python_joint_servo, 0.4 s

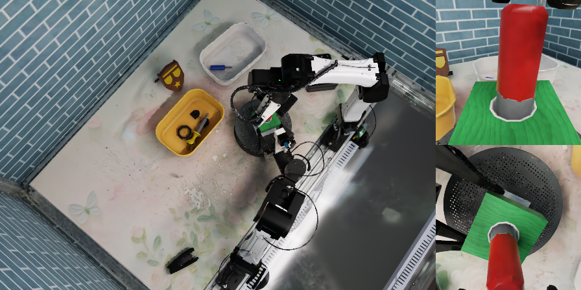R joints 40 92 100 -92 -1 -48, 221 -115 236, 6 9 -99, 100 -3 6, 53. L joints -81 115 38 78 -52 0, 195 -93 137, 87 -49 1, -49 -87 1, 72. Camera 72 344 1417, 17 -21 -96, -79 -62 0
right.servo_j([0.698, 1.611, 1.747, -1.600, -0.026, -0.839])
right.gripper.move(0.053)
left.servo_j([-1.405, 2.009, 0.660, 1.361, -0.899, -0.003])
left.gripper.move(0.072)

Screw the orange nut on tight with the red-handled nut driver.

right.servo_j([0.691, 1.622, 1.640, -1.528, -0.045, -0.849])
right.gripper.move(0.052)
left.gripper.move(0.031)
